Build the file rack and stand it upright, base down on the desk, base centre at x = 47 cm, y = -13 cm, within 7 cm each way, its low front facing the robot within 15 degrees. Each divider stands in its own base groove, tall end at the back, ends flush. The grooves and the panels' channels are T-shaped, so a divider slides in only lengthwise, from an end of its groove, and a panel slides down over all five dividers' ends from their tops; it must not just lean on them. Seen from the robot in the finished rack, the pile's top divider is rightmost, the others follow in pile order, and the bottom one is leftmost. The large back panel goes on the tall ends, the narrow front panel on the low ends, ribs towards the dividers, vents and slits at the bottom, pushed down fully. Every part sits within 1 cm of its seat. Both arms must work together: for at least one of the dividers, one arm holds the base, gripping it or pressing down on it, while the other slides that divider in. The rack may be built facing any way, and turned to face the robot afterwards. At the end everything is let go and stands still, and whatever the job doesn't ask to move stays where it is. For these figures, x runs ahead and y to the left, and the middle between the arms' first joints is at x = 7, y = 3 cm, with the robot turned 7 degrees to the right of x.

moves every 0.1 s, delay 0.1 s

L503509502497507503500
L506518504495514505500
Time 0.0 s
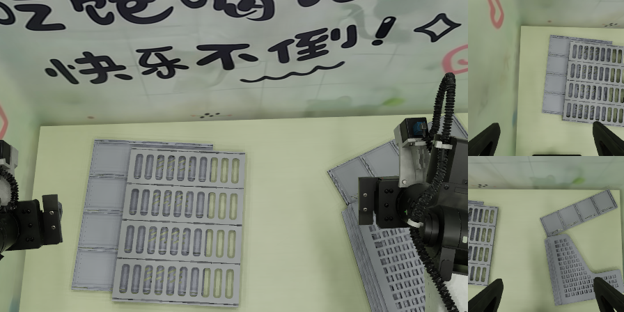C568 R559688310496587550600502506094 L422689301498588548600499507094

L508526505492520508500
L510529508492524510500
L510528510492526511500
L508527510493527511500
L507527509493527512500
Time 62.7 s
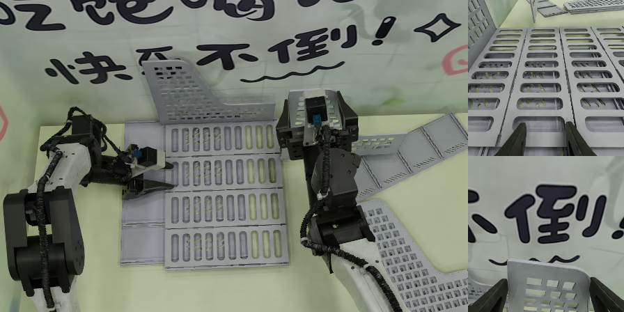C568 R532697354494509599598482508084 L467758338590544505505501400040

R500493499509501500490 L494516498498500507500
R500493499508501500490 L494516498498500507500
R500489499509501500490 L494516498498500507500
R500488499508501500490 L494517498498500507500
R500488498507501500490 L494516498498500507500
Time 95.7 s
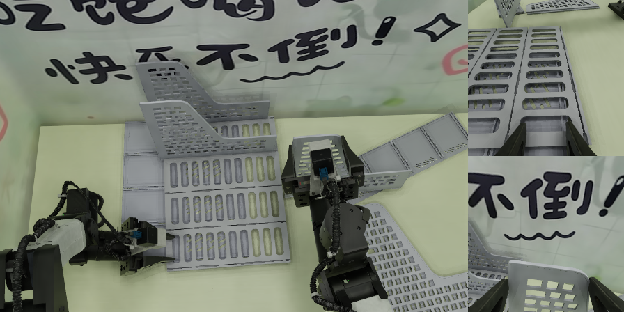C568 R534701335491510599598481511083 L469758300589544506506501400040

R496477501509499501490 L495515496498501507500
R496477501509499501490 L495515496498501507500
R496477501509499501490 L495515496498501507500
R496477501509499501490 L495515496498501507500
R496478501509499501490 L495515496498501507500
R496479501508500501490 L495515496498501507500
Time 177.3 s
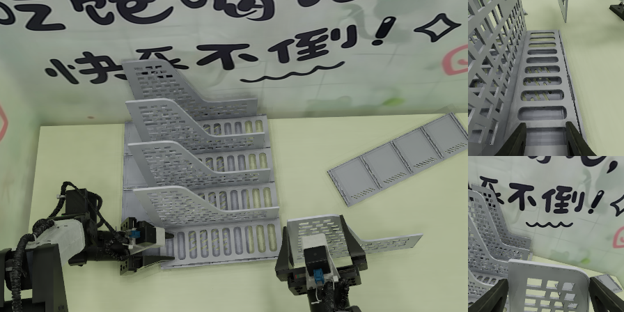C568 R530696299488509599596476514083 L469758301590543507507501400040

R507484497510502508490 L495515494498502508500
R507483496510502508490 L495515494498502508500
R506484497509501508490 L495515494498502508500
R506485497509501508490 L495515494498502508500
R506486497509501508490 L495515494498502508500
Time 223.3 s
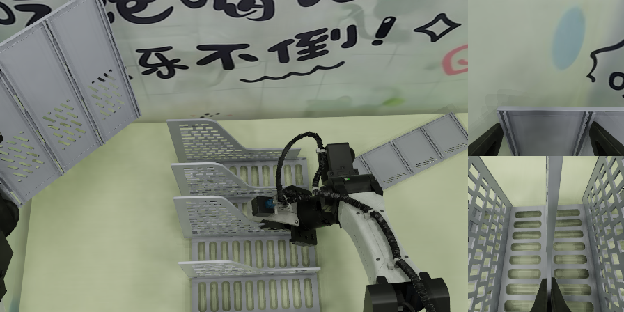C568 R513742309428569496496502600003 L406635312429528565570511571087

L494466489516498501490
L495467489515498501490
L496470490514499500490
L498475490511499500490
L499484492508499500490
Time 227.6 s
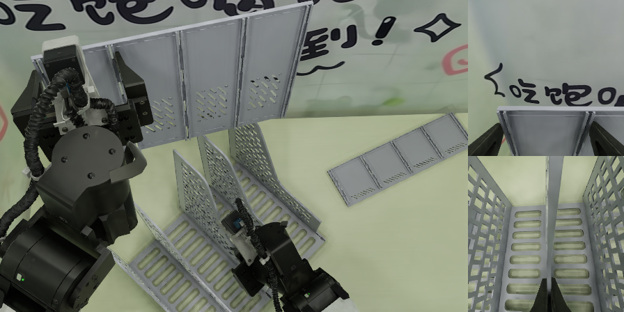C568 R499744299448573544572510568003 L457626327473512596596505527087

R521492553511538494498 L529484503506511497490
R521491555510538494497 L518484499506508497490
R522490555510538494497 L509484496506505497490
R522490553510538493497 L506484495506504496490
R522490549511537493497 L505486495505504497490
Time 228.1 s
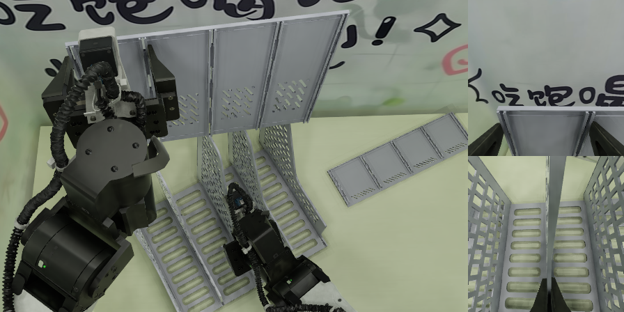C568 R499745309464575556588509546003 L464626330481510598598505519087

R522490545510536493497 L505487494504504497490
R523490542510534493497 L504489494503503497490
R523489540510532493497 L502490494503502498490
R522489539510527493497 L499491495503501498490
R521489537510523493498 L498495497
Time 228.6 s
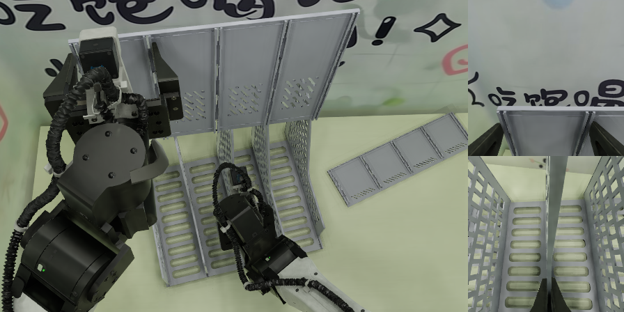C568 R500745320480575563597507522003 L466623329483508598599503516087

R520489534510519493498 L498497497
R519489532510516493497 L497498497
R520489531510515493497 L497498497
R520489531510514493497 L498499497
R520489531510514493497 L498499498
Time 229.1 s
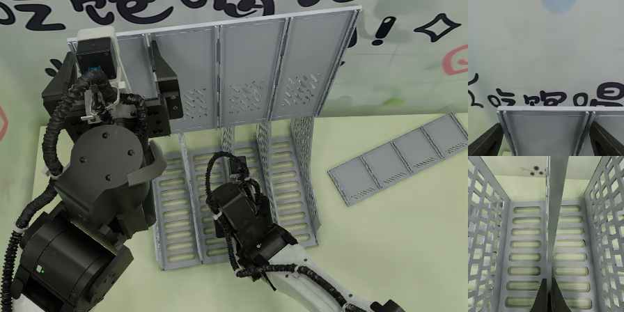C568 R499745324485576564598506516003 L466622329484506598599502516087

R519489531510513493497
R518489531510512493497 L500502501
R518489528510512493497 L500503502
R517489525510511493497 L501503502
R517489523510511493497 L501503502
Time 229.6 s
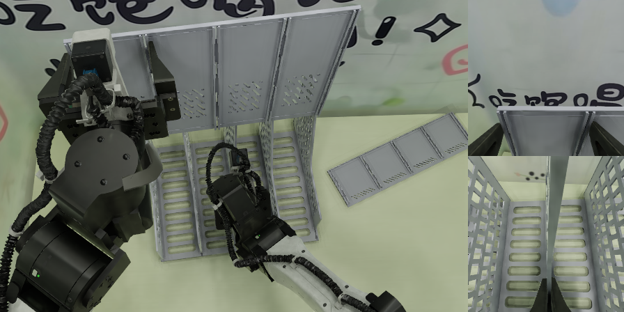C568 R500745328486576564599506514003 L465622328484506598599501516087

R517489522510511493497 L501502502
R517489522510511493497 L501502501
R517489522510511493497 L501502501
R517489521510511493497 L501502501
R517489517510510494497 L501502501
R516489514509509494497 L501502501
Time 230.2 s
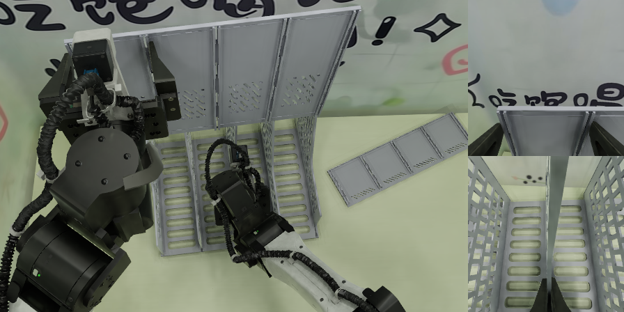C568 R500745330488575565599505512003 L465622328484506598599502516087

R514489512508508495497
R512490511508507495497
R510490510507506496497
R508490509507505497497
R505490508506504499497
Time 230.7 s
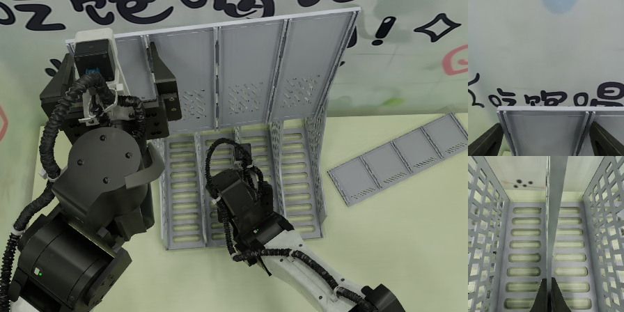C568 R503745331494574567600500508003 L465623329484506598599502516087

R502491507505503500497
R499492505504501501497
R497493504503500502497
R496493503503499502497
R496494502502499502497
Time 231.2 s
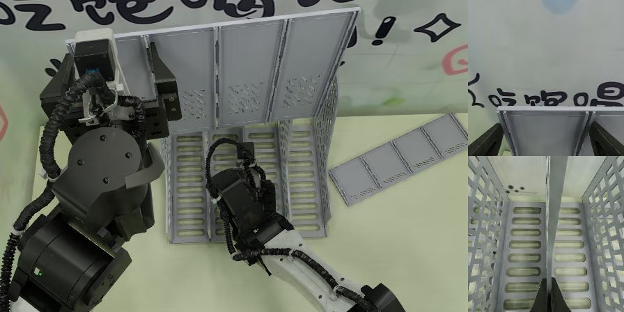C568 R505744333499572570600497504003 L465622329484506598599502516087

R497495501
R497497500
R498497500
R498497500
R498497500
R498497500
R498497500
R498500500
R498503500499499501497
R498505500
R498508499497499501497
R499508499497499501514
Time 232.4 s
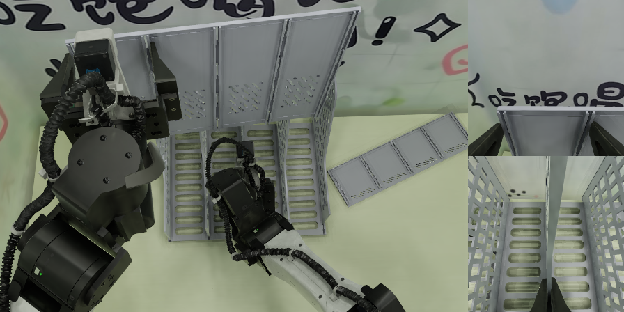C568 R504743333498571571600499504003 L465622329484506598599502516087

R499508499497500501513
R500508499497500500510
R504515493494499497500
R506521489491499496500
R507523487490499495500
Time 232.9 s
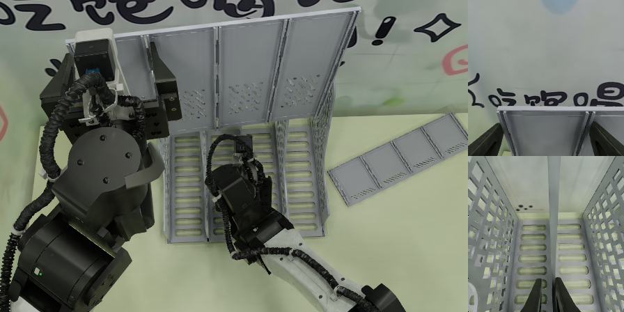C568 R502739336495566575600503504015 L465622329484506598599502516087

R507523472491499496530
R507522457493499496530
R508522448494499496516
R507516444497500496500
R506512446500501497500
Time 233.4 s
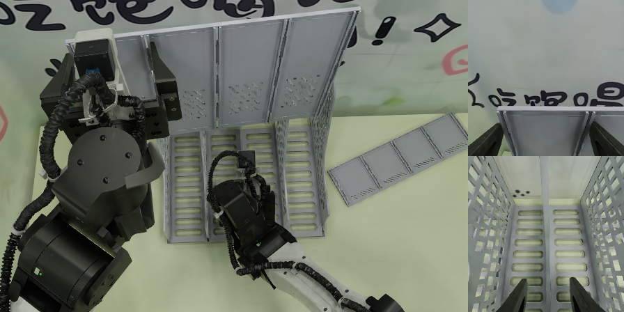C568 R503743328495567574600502505044 L465622329484506598599502516087

R508514451501502497500
R510521453504502497500
R510525456507503498500
R510525461509503498500
R509522469510504500500
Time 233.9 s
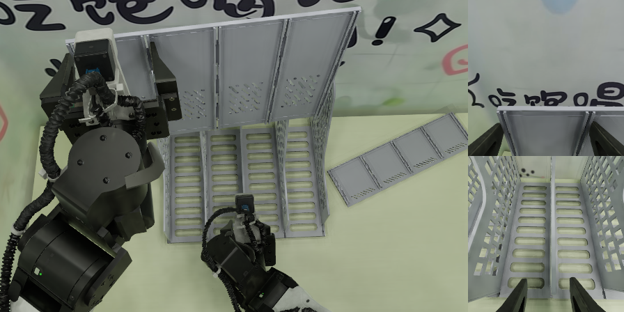C568 R504748310495563577600499508044 L465622329484506598599502516087

R508517478511504501500
R508515482511504501500
R508516484509503500500
R509515488506503498500
R509516492504503498500
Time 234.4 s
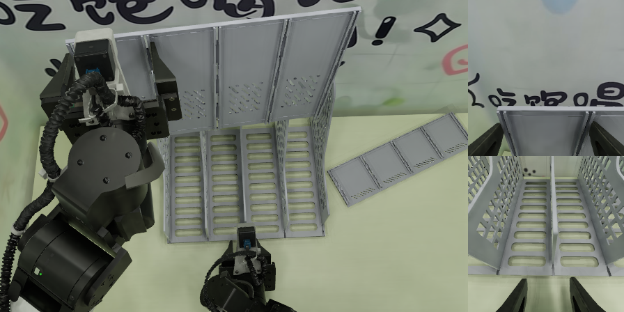C568 R504753303494553585600501507044 L465622329484506598599502516087

R509516495503502497500
R510520494501501496500
R510521493501501496500
R509520494501500496500
R509520493501500495500
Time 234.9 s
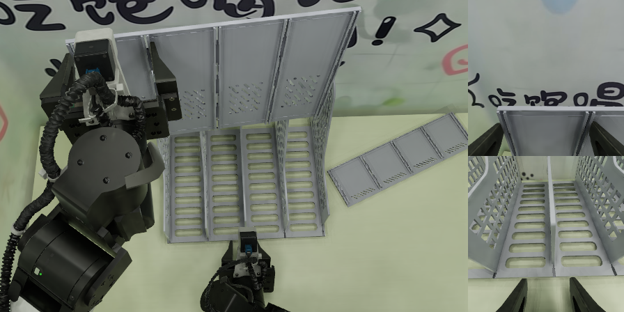C568 R504755304495548588600503504044 L465622329484506598599502516087

R509517493500500495500
R509513492499499494500
R510512491499499494500
R511513491498499493500
R512514490497499492500
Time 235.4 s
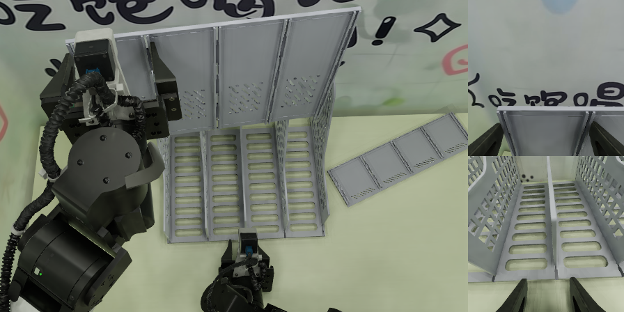C568 R503756305494545589600506503044 L465622329484506598599502516087

R512515490497499491500
R510513491497499492500
R508510494498499493500
R505505496498499496500
R504504498499500497500
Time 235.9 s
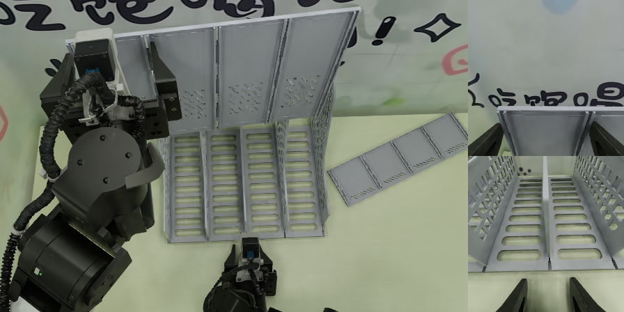C568 R505759303496547588600502504044 L465622329484506598599502516087

R502503498
R501502499
R501501499
hold
hold
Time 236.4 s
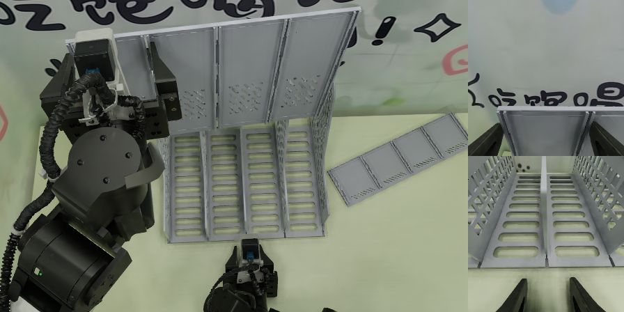C568 R506760302497547588600499504044 L465622329484506598599502516087

hold
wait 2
R498500508
R498500514
R496500520
R493499525
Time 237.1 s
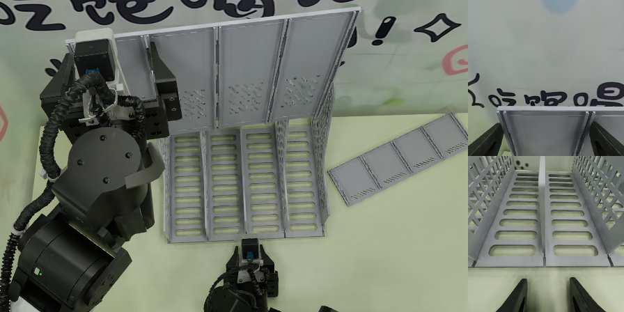C568 R507761303498547588600497504044 L465622329484506598599502516087

R489500527500498503500
R487500526499497503500
R486500525499496503500
R486501523498496503500
R486501521499496502500
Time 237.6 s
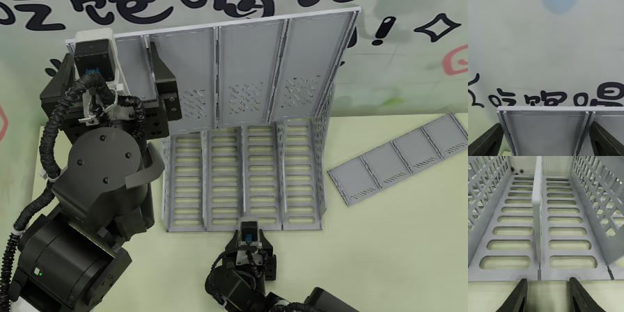C568 R506761311500547588600497501044 L465622329484506598599502516087

R486501520499496502500
R486501518499496503500
R486501518498496503500
R488502516498497503500
R490502514498497503500
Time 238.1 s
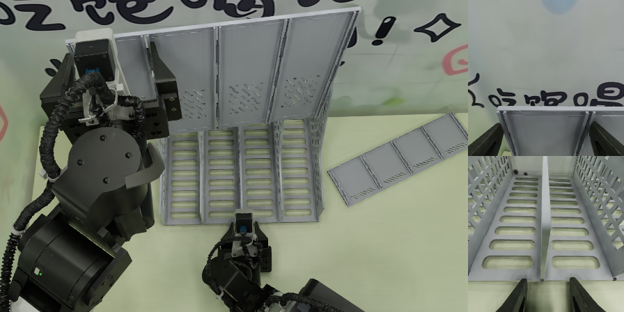C568 R504760315500546589600496502044 L465622329484506598599502516087

R491502512498497503500
R491502512498497503500
R491502512498497504500
R491501511498497504500
R493501506498498504500
R495500502499498503500
R497500495498498503500
R499499489498497504500
R500490482495498503500
R501481477492498503500
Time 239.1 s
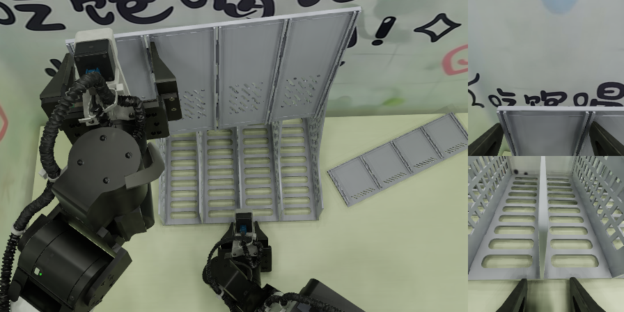C568 R505760314500547588600496503044 L465622329484506598599502516087

R499470475489499504500
R500467474487500503500
R499480481488500502500
R498493488490500501500
R501504492492500500500
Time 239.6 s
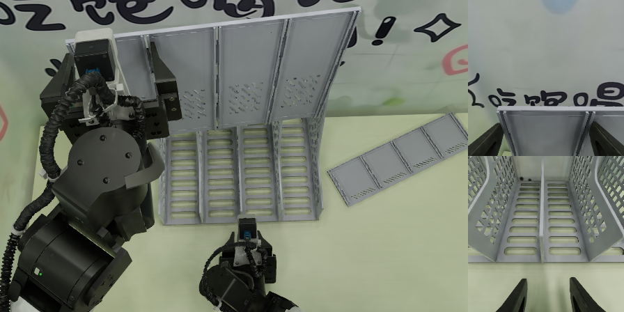C568 R505749306498553584600498504044 L465622329484506598599502516087

R497502496495499502500
R493497499498499504500
R491495501499499506500
R491493502500499505500
R492493502500499505500
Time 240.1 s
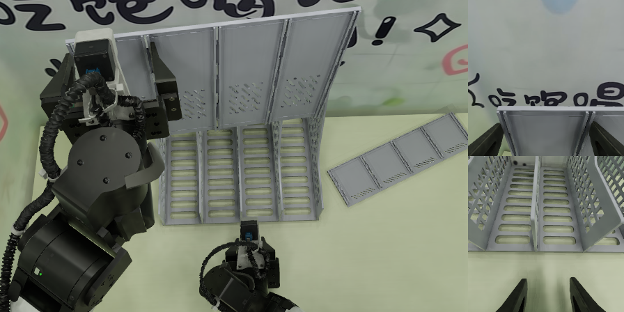C568 R507751304500559581600495504044 L465622329484506598599502516087

R494494502501500503500
R497496501
R499498501
hold
hold
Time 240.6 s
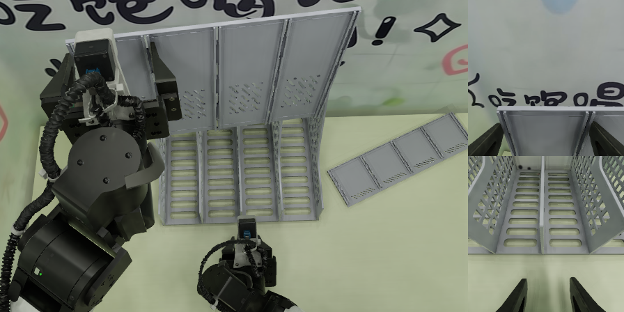C568 R505750305497558581600499504044 L465622329484506598599502516087

hold
R499496513498500500500
R497493525495500500500
R494491535492499500500
R496496538489498497500
R497506533488496494500
R498511529488495493500
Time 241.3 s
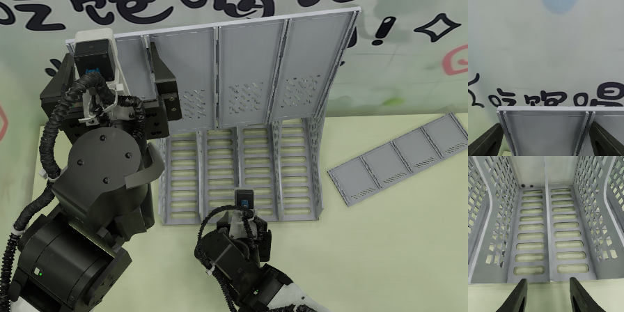C568 R501742316496561579600505501044 L465622329484506598599502516087

R500514527489495494500
R502515528490496495500
R503514518493496495500
R502514517494496496500
R501513516494496496500
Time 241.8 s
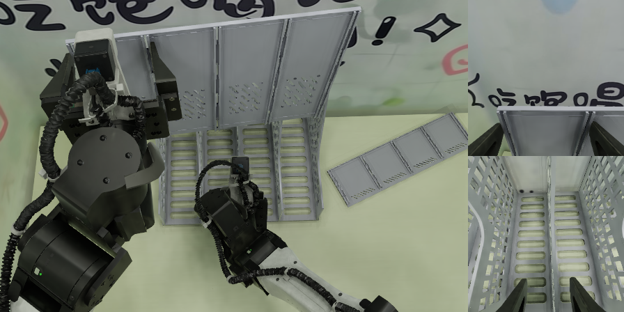C568 R500742327497567574600503502044 L465622329484506598599502516087

R502512520495497496500
R503511515496498497500
R503512511496498497500
R503513510495498497500
R503513512496498497500
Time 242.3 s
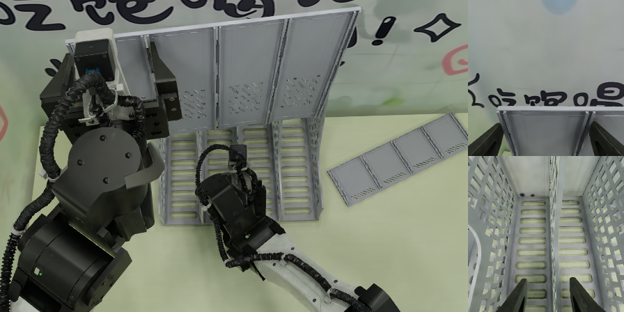C568 R500742332496569573600502503044 L465622329484506598599502516087

R503512512496498497500
R503513511496498497500
R503513511496498497500
R504513510496498497500
R504513507496498497500
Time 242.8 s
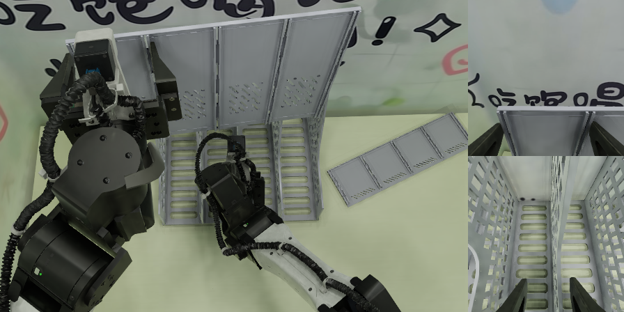C568 R499742336496570572600502503044 L465622329484506598599502516087

R504513504497498497500
R504513503497498497500
R504513503497499497500
R504513503497499497500
R503511503498499498500
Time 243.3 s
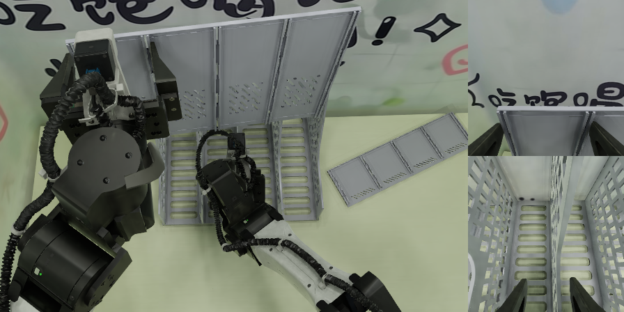C568 R500744337497571571600501504044 L465622329484506598599502516087

R502505502
hold
hold
hold
hold
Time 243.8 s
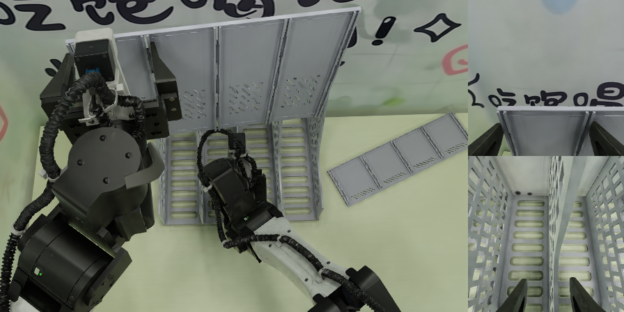C568 R501746337497572569600499505044 L465622329484506598599502516087

R499499501500500500460
R499500501500500500460
R499499501500500500476
hold
hold
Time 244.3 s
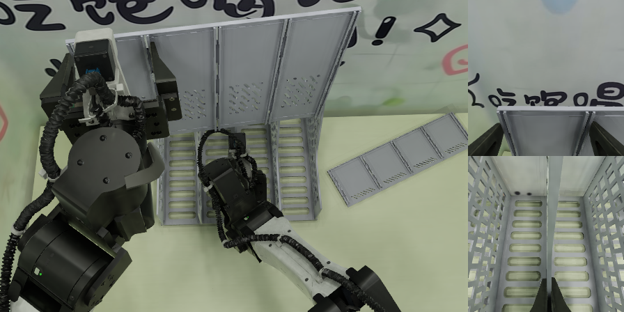C568 R501746337497572569600499505003 L465622329484506598599502516087

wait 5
R499498501501500501498
R499496500
R499494500502500501498
R499493501
R499491501503500501498
R499489501503500501498
R499489501503500501498
R499489501503500501498
R499489501503500501498
R499489501503500501498
R499490501503500501498
R500490501503500501498
R500490501503500501498
R501491501503500501498
R500491501503500501498
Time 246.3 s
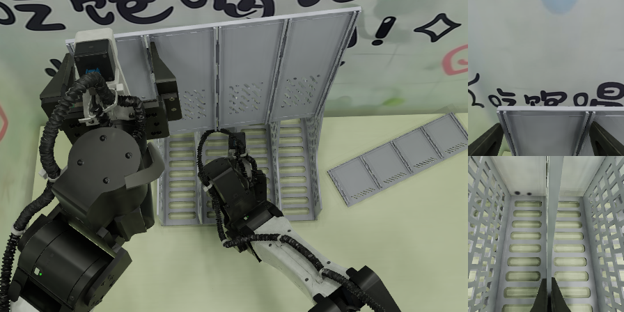C568 R501746337498572569600499505003 L465622329484506598599502516087

R500491501503501501498
R500492502503501501497
R500493503503501501497
R501494504503501501497
R500495503503501501497
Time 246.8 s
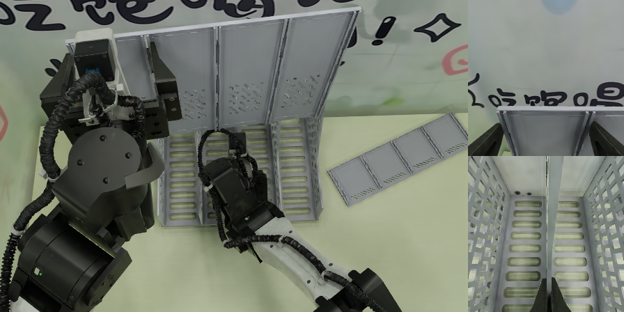C568 R501745337497572569600498505003 L465622329484506598599502516087

R500496503503501501497
R499497503
R500498503
R500498503
R501499503
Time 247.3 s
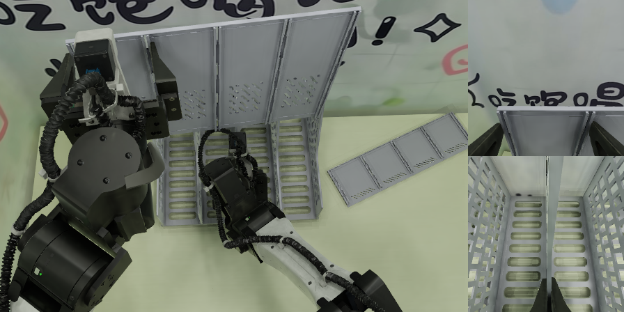C568 R501744337497572569600499505003 L465622329484506598599502516087

R501499502
R500499502
R499498502
R500498502
R500498502
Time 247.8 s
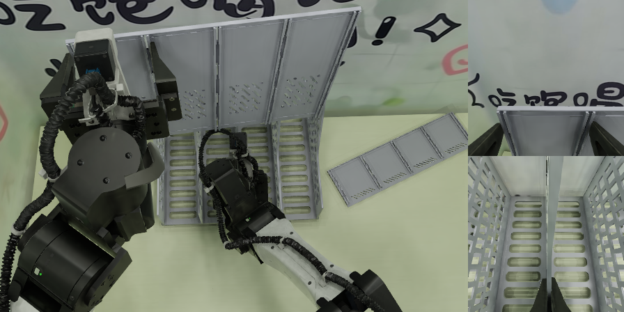C568 R501744337497571570600499505003 L465622329484506598599502516087

R500498502
R500499489
R502499477
R504499466
R503501460
R503503460
R505506464497501500497
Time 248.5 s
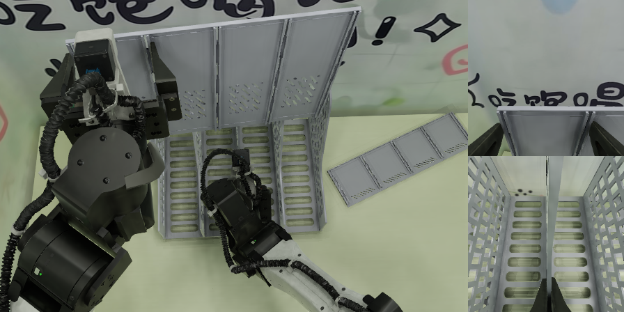C568 R502742328496568573600499506003 L465622329484506598599502516087

R507508470496502499497
R508510474495502498497
R508512475495502497497
R509514475494502496497
R509515477493501495497
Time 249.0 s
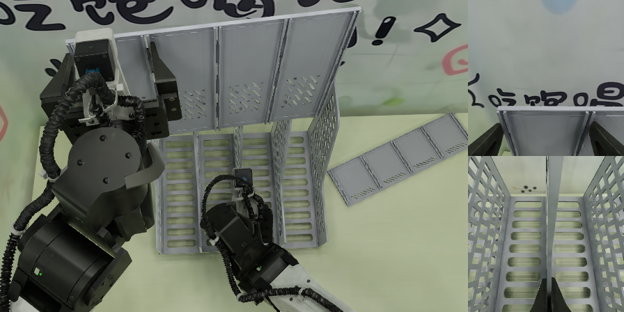C568 R502740320493566575600503506003 L465622329484506598599502516087

R510515481493501495497
R511516484493502494497
R511517485493502494497
R510519486492501494497
R509521486491501494497
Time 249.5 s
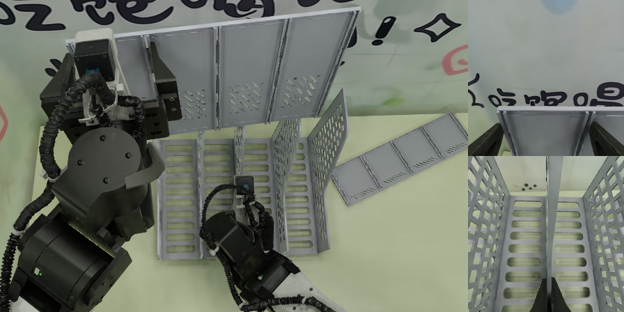C568 R502739318493566575600504506003 L465622329484506598599502516087

R509523487491501494497
R509524488490500494497
R509524488491500493497
R508524488491500493497
R508523488491500494497
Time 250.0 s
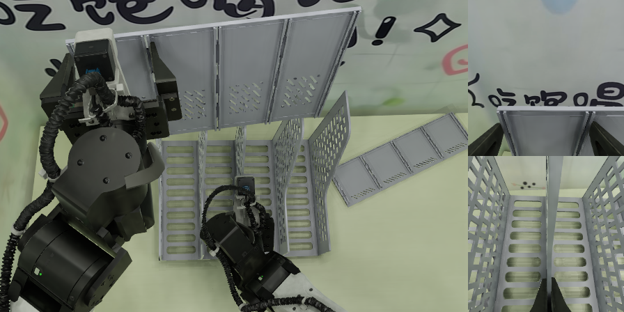C568 R502740317493566575600504505003 L465622329484506598599502516087

R508522488491500494497
R508522488491500494497
R508522489491500494497
R507521489491500494497
R506519490492500494497
R504516492494499495497
R502509495496499497497
